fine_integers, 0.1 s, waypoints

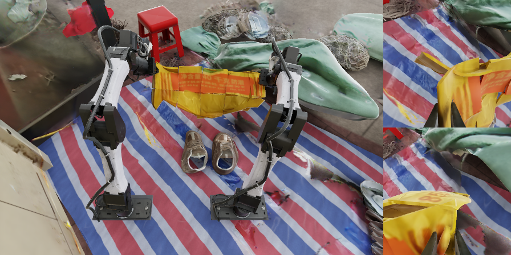R 512 -359 369, 66 8 -74, -7 -98 -17, 18. L 522 125 411, 55 -43 -71, -26 -90 35, 12. Camera -182 -25 1020, 55 -1 -83, 0 -100 1
51184,-35917,36876,-28067,1969,-10581,1813,52210,12461,41143,25659,-1882,8702,1183

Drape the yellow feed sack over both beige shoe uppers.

52216,-36251,37547,-27697,1558,-11019,0,52318,12525,40013,25876,-1645,8449,0
